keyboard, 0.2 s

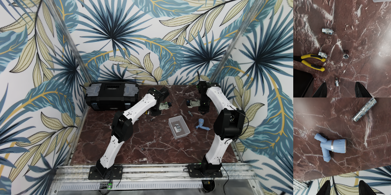R 413 754 454, 25 96 -9, 33 0 94, 38. L 58 760 445, 0 99 15, 23 14 -96, 39. Camera 896, 1 79 61, 100 -1 0

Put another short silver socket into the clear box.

L> a24 f15 w3 k2 j3
